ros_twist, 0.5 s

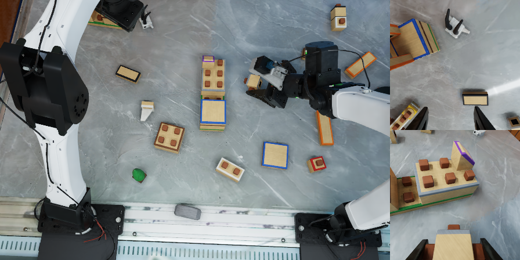R 354 -105 58, 36 73 -58, 93 -31 18, 54. L 466 234 143, 23 8 -97, -48 -86 -19, 52. Camera -30 42 792, 32 0 -95, 4 -100 1

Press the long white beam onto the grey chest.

right_twist: {linear: {x: 0.000, y: 0.000, z: 0.000}, angular: {x: 0.00, y: 0.00, z: 0.00}}
right_gripper: {position: 0.013}
left_twist: {linear: {x: -0.004, y: 0.112, z: -0.011}, angular: {x: 0.10, y: 0.10, z: -0.27}}
left_gripper: {position: 0.052}
